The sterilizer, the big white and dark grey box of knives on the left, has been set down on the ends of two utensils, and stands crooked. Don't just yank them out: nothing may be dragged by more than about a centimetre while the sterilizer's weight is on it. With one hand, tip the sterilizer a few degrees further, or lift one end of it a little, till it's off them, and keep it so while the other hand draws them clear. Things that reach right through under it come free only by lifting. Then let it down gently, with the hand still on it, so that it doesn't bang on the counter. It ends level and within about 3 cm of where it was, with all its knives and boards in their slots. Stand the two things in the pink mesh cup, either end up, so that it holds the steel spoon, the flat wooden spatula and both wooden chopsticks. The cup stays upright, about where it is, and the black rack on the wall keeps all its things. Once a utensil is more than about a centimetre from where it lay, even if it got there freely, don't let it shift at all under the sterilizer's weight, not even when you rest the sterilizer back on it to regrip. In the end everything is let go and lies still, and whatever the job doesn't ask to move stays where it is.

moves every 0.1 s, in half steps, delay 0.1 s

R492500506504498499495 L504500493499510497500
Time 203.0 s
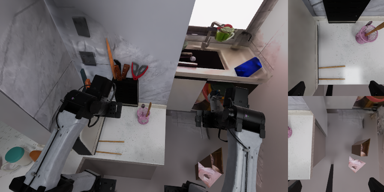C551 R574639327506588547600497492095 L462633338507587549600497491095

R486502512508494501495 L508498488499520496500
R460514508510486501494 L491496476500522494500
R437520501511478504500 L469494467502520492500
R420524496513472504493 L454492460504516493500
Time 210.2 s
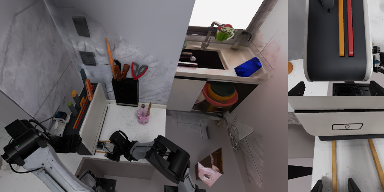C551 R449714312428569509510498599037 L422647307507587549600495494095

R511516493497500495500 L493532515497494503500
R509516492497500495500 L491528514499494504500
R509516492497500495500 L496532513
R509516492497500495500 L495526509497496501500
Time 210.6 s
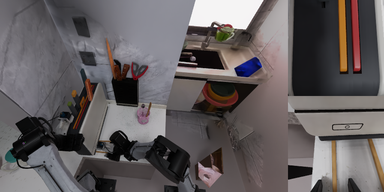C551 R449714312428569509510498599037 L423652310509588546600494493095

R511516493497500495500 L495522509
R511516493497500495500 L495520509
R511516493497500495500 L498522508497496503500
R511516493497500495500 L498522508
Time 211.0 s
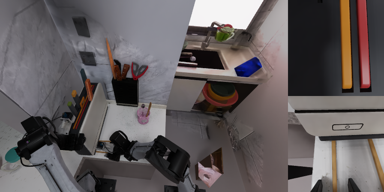C551 R449714312428569509510498599037 L423656311509589546600493493095

R511516493497500495500 L498522508497496503500
R511516493497500495500 L494518505
R511516493497500495500 L494512505
R511516493497500495500 L493508502
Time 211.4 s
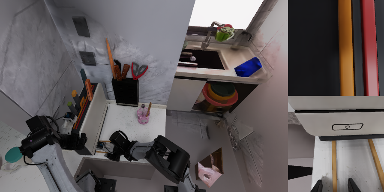C551 R449714312428569509510498599037 L423658312508589544600494494095

R511516493497500495500 L496508501
R511516493497500495500 L496508499
R511516493497500495500 L496508499
R511516493497500495500 L498506499
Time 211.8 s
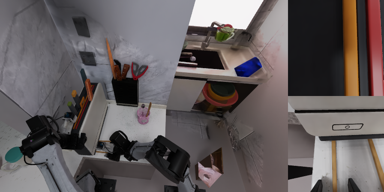C551 R449714312428569509510498599037 L423658313508589544600494494095

R511516493497500495500
R511516493497500495500
R511516493497500495500
R511516493497500495500
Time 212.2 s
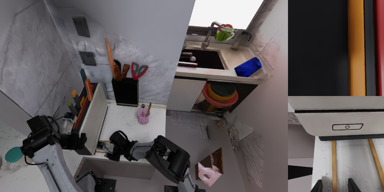C551 R449714312428569509510498599037 L422659313507589544600495495095

R511516493497500495500
R511516493497500495500
R511516493497500495500 L500500500500502500460
R511516493497500495500 L500500500500502500460
R511516493497500495500 L496500501499500502460
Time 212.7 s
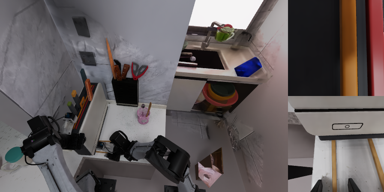C551 R449714312428569509510498599037 L423659313508589544600493495080

R511516493497500495500 L494500500499500502460
R511516493497500495500 L494500500499500502460
R511516493497500495500 L491490508505500504490
R511516493497500495500 L491482514510502507490
R511516493497500495500 L489472522516502509490
R511516493497500495500 L487464529520504510490
R511516493497500495500 L485456535525504512490
R511516493497500495500 L483446541529504513490
R511516493497500495500 L483446541529504513490
R511516493497500495500 L483448541529504513490
R511516493497500495500 L483448541529504513490
R511516493497500495500 L483448541529504513490
R511516493497500495500 L483448541529504513490
R511516493497500495500 L483448541529504513490
R511516493497500495500 L483448541529504513490
R511516493497500495500 L483448541529504513490
R511516493497500495500 L486444544531506514490
R511516493497500495500 L489440547534506513490
R511516493497500495500 L491436549536506511490
R511516493497500495500 L494430553539506510490
R511516493497500495500 L495426555541508509490
R511516493497500495500 L497422556544508508490
R511516493497500495500 L498418560543508509490
R511516493497500495500 L499412563543508509490
R511516493497500495500 L498408566543508509490
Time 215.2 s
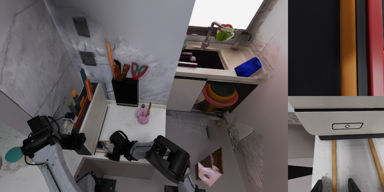C551 R449714312428569509510498599037 L423659313508589544600493495080

R511516493497500495500 L498404566543508509490
R511516493497500495500 L498404566543508509490
R511516493497500495500 L498404566543508509490
R511516493497500495500 L499410563543508509490
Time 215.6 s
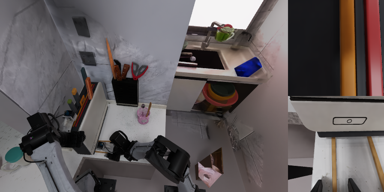C551 R449714312428569509510498599037 L423656314508589544600494495080

R511516493497500495500 L500414559543508509490
R511516493497500495500 L501420557543508509490
R511516493497500495500 L501422555543508509490
R511516493497500495500 L501422555544508508490
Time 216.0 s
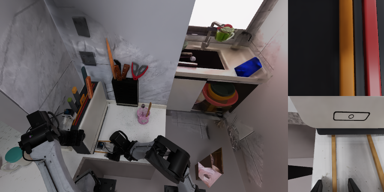C551 R449714312428569509510498599037 L423655315508589544600494495080

R511516493497500495500 L501422555544508508490
R511516493497500495500 L500424552541508509490
R511516493497500495500 L500424552541508509490
R511516493497500495500 L500424552541508509490
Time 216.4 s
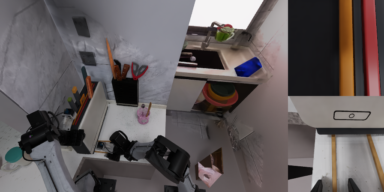C551 R449714312428569509510498599037 L423655315508589545600494495080

R511516493497500495500 L500426552541508509490
R511516493497500495500 L501428551541508509490
R511516493497500495500 L499430550539508508490
R511516493497500495500 L499430550539508508490
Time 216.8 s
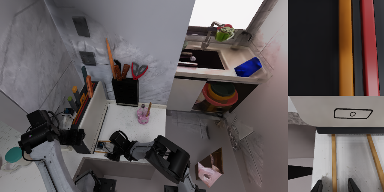C551 R449714312428569509510498599037 L423654316507589545600494495080

R511516493497500495500 L499430550539508508490
R515516492497500495488 L499430550539508508490
R518516491497500495488 L499430550539508508490
R518516495498500493468 L499430548539508508490
R519516500500502494474 L499430548539508508490
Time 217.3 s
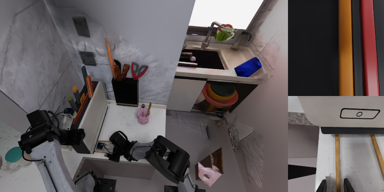C551 R448714311428569507508499600017 L423654316507589546600494495080

R520516504500504494492 L499432548539508508490
R520516504500506494495 L499432548539508508490
R520514504500506494495 L499432548539508508490
R520516504500506494495 L499432548539508508490
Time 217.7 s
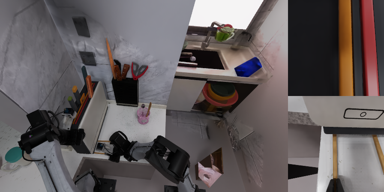C551 R448714310427569506508499600005 L423654316507589546600494495080

R527504507501506492495 L499432548539508508490
R535494509502506488495 L499432548539508508490
R550492507502506488495 L499432548539508508490
R561490505501504490495 L499432548539508508490
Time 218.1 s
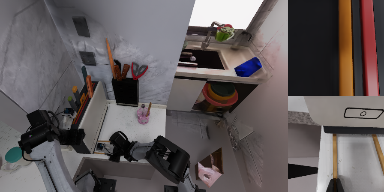C551 R449714310428569506507499600005 L423654316507589546600494495080

R568490505500504494495 L499432548539508508490
R566490504 L499432548539508508490
R562488503 L499432548539508508490
R561488500 L499432548539508508490
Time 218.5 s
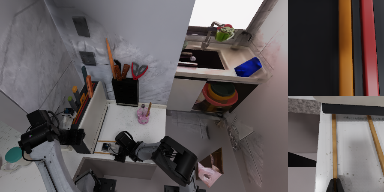C551 R458714310430571507508498600005 L423654316507589546600494495080

R559488500 L499432548539508508490
R557488499 L499432548539508508490
R557488499 L499432548539508508490
R557488499 L499432548539508508490
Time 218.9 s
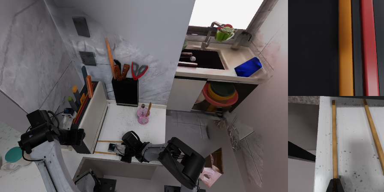C551 R466714310431572508509498600005 L423654316507589546600494495080

R555490486494500494495 L499432548539508508490
R552492475486500485495 L499432548539508508490
R559472481492504472495 L499432548539508508490
R571454489498508461495 L499432548539508508490
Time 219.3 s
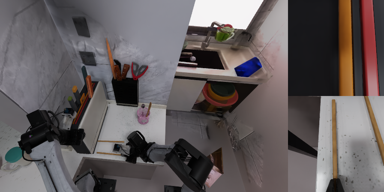C551 R473714308433574506509500600005 L423654316507589546600494495080

R563424505509508457495 L499432548539508508490
R551402518520504456495 L499432548539508508490
R543392530526502458495 L499432548539508508490
R537386535529498463495 L499432548539508508490
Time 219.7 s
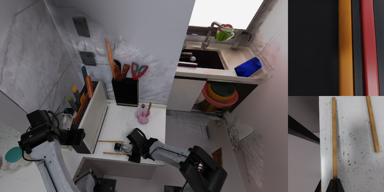C551 R482706308452587508511496599005 L423654316507589546600494495080

R541386544530500465495 L499432548539508508490
R543388549532500466495 L499432548539508508490
R546388554532500466495 L499432548539508508490
R547388557534500467495 L499432548539508508490
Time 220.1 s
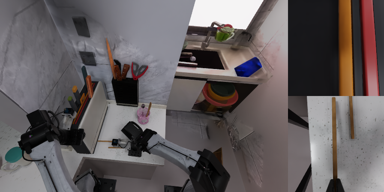C551 R489693314472594518507483598005 L423654316507589546600494495080

R550394562532500466495 L499432548539508508490
R552402562530500463495 L499432548539508508490
R555408566529502461495 L499432548539508508490
R556406568531504462495 L499432548539508508490
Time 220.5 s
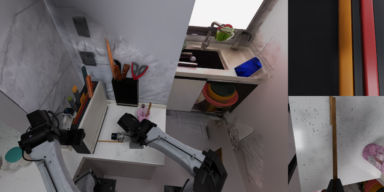C551 R494679322489595530500470595005 L423654316507589546600494495080

R557402571530504463495 L499432548539508508490
R557400571532504464495 L499432548539508508490
R555402572532504464495 L499432548539508508490
R555404570534504465495 L499432548539508508490
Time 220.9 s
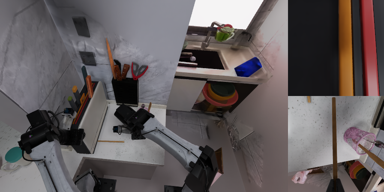C551 R502668332509591541493460591005 L423654316507589546600494495080

R552408573534504465495 L499432548539508508490
R552412575536504465495 L499432548539508508490
R545424569532504470495 L499432548539508508490
R538436558530504478495 L499432548539508508490
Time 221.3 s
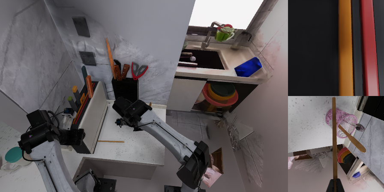C551 R508659342526582551484451586005 L423654316507589546600494495080

R531444548526504485495 L499432548539508508490
R522448543524504491495 L499432548539508508490
R516452535521504498495 L499432548539508508490
R516458530519504500495 L499432548539508508490
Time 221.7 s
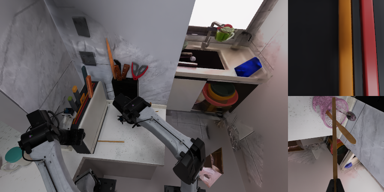C551 R511655348535575556478448583005 L423654316507589546600494495080

R517464526516506503495 L499432548539508508490
R516468528516506503495 L499432548539508508490
R516472528516506503495 L499432548539508508490
R514472528516506503495 L499432548539508508490
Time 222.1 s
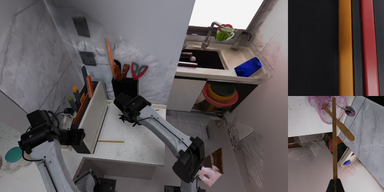C551 R514655350538573557477448582005 L423654316507589546600494495080

R512470523515506505495 L499432548539508508490
R509472519515504507495 L499432548539508508490
R505470516515504507495 L499432548539508508490
R503470516515504507495 L499432548539508508490
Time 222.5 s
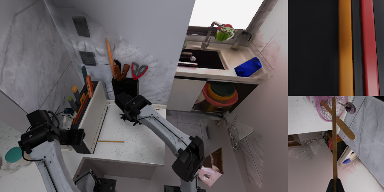C551 R515655351540572557476448582005 L423654316507589546600494495080

R504470514514504509495 L499432548539508508490
R504470514514504509495 L499432548539508508490
R504472514512504508495 L499432548539508508490
R503472509510504507495 L499432548539508508490
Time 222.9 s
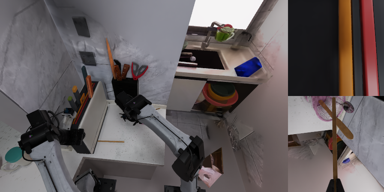C551 R515655352540571558477447582005 L423654316507589546600494495080

R501474504508502507495 L499432548539508508490
R499480502507500504495 L499432548539508508490
R501486498 L499432548539508508490
R501490496 L499432548539508508490
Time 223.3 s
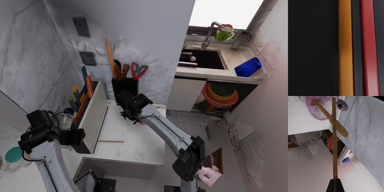C551 R515653353540570560479444580005 L423654316507589546600494495080

R501494496 L499432548539508508490
L499432548539508508490
L499432548539508508490
R501504498 L499432548539508508490
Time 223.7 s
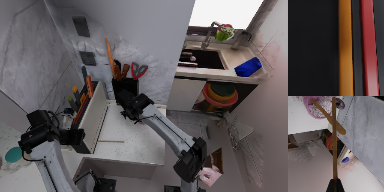C551 R516651353539569561479442579005 L423654316507589546600494495080

R501504498 L499432548539508508490
R500504500 L499432548539508508490
R500504500 L499432548539508508490
R500504500 L499432548539508508490
R500504500 L499432548539508508490
R500504500 L499432548539508508490
R500504500 L499432548539508508490
R500504500 L499432548539508508490
R500504500 L499432548539508508490
R513506493497506491495 L499432548539508508490
R525506489496512480495 L499432548539508508490
R506528502491510476495 L499432548539508508490
R481550519487506475495 L499432548539508508490
R472548521487502481495 L499432548539508508490
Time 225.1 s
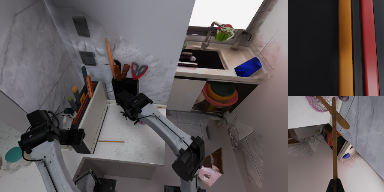C551 R518652353546568558479445581005 L423654316507589546600494495080

R476562517485500483495 L499432548539508508490
R485566514480500483495 L499432548539508508490
R489554513483500486495 L499432548539508508490
R488564517482500484495 L499432548539508508490
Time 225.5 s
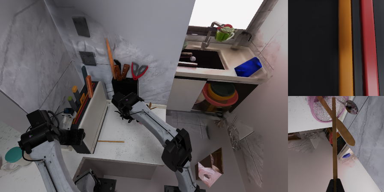C551 R514661356551568553476452584005 L423654316507589546600494495080

R491566516480500485495 L499432548539508508490
R491564516481500486495 L499432548539508508490
R493562515481500486495 L499432548539508508490
R497552510483500488495 L499432548539508508490
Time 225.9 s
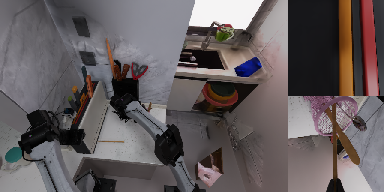C551 R511670359555568549473458587005 L423654316507589546600494495080

R497542510486500491495 L499432548539508508490
R501530504487500494523 L499432548539508508490
R502522501489500494523 L499432548539508508490
R503518499489500494517 L499432548539508508490
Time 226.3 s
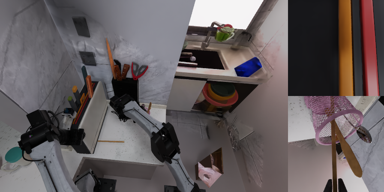C551 R511674361557567547473461588019 L423654316507589546600494495080

R503518497489500494500 L499432548539508508490
R503520497489500494500 L499432548539508508490
R503520497489500494500 L499432548539508508490
R498514493494502500500 L499432548539508508490
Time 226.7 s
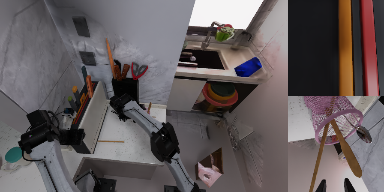C551 R511674361557567547472462588027 L423654316507589546600494495080

R494502492502506507500 L499432548539508508490
R479488481501502515500 L499432548539508508490
R463480470499498523500 L499432548539508508490
R457474470497498530500 L499432548539508508490
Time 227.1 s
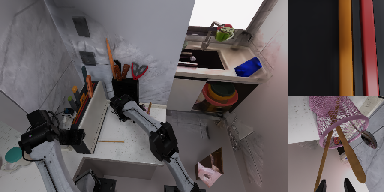C551 R510677360557569544474465590027 L423654316507589546600494495080

R453466470496498539500 L499432548539508508490
R447462475498498547500 L499432548539508508490
R447460477498500552500 L499432548539508508490
R438468478499500556506 L499432548539508508490
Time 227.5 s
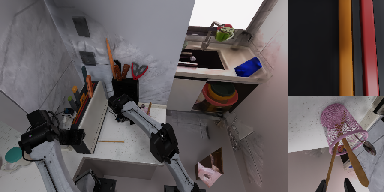C551 R504677356547579540478466592027 L423654316507589546600494495080

R432482476497498556506 L499432548539508508490
R427496471495498555500 L499432548539508508490
R426504468493496554500 L499432548539508508490
R420508466493496556500 L499432548539508508490
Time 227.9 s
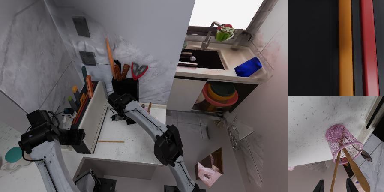C551 R497678353528589536486466593033 L423654316507589546600494495080

R416506467493498556500 L499432548539508508490
R412504466494498559505 L499432548539508508490
R410502465494498559505 L499432548539508508490
R409502463494498559500 L499432548539508508490
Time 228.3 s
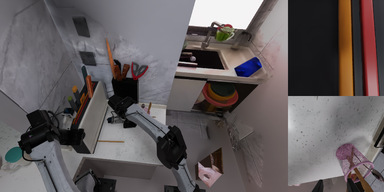C551 R489684347510595529491471595036 L423654316507589546600494495080

R408500465495498561500 L499432548539508508490
R408498465495498561500 L499432548539508508490
R408496467493498561500 L499432548539508508490
R405490470495496561500 L499432548539508508490
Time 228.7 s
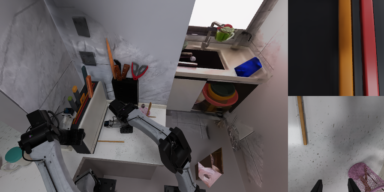C551 R480691341490597522496477597037 L423654316507589546600494495080

R405490470495496563500 L499432548539508508490
R408488467495496563500 L499432548539508508490
R407482468495496563500 L499432548539508508490
R408480471494496565500 L499432548539508508490
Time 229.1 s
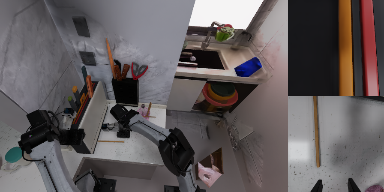C551 R470698335468594515501485599037 L423654316507589546600494495080

R412480474494494565500 L499432548539508508490
R420486475492494565500 L499432548539508508490
R423488478493494563500 L499432548539508508490
R431496485493496561500 L499432548539508508490
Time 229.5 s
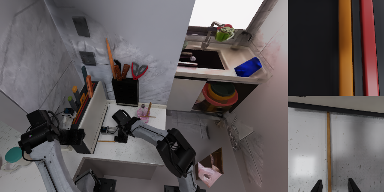C551 R463703330451587509502492600037 L423654316507589546600494495080

R435504492491496560500 L499432548539508508490
R444514497494496546500 L499432548539508508490
R453522502496498532500 L499432548539508508490
R462522501499498523500 L499432548539508508490
